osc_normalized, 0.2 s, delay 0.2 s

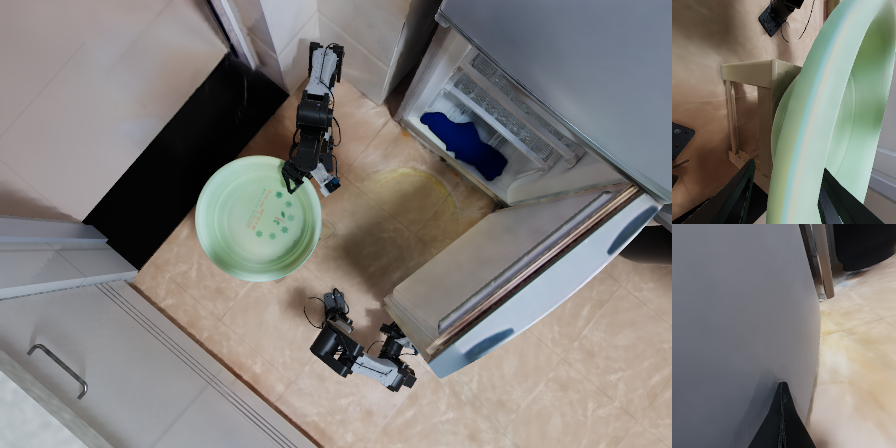R 227 -279 160, 53 82 -23, 69 -57 -45, 0. L -73 133 311, -32 -57 -76, -60 -49 63, 59. Camera 15 -44 1529, 1 5 -100, 100 -9 1

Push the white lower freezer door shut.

[-0.083, 0.159, 0.002, -0.034, -0.040, 0.179, 1.00, 0.000, 0.000, 0.000, 0.000, 0.000, 0.000, -0.27]
